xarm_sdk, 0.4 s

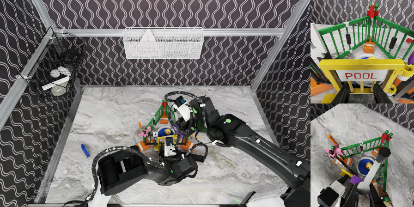R 306 -37 239, 53 50 -69, 67 -74 -3, 16. L 289 11 74, 95 17 -26, 17 -98 0, 38. Camera -125 56 891, 63 1 -78, 0 -100 -1
right.set_servo_cartesian([306.5, -36.9, 239.0, -177.8, -46.7, 40.5])
right.set_gripper_position(149)
left.set_servo_cartesian([289.3, 11.2, 74.0, 179.7, -74.8, 10.3])
left.set_gripper_position(344)

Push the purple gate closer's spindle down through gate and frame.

right.set_servo_cartesian([308.7, -36.6, 221.0, -178.0, -48.3, 40.7])
right.set_gripper_position(18)
left.set_gripper_position(249)
